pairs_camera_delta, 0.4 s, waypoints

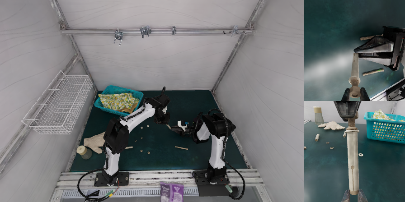R 146 203 909, -99 -5 16, 14 -80 58, 10. L 95 150 838, 40 56 73, 90 -10 -42, 13. Camera 882, 1 -65 -76

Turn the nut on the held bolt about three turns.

R: position x=+0 y=+0 z=+0 rotation rx=+0.1 ry=-0.2 rz=-0.1 grip=-10 | L: position x=+0 y=+1 z=+4 rotation rx=+23.8 ry=+32.0 rz=+42.2 grip=-13
